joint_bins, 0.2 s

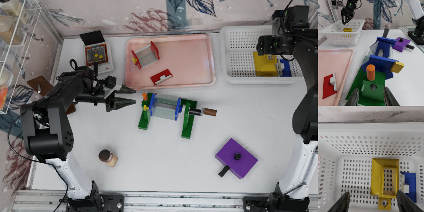R joints -5 128 114 -43 -7 -5, 563 -335 135, 53 8 -84, 4 -100 -6, 69. L joints 6 115 77 -64 76 103, 352 171 156, 3 -97 -24, -100 -3 0, 35. Camera -11 7 905, 40 8 -91, 2 -100 -8

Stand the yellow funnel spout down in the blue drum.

127 128 129 127 129 128 189 128 128 128 128 128 128 97
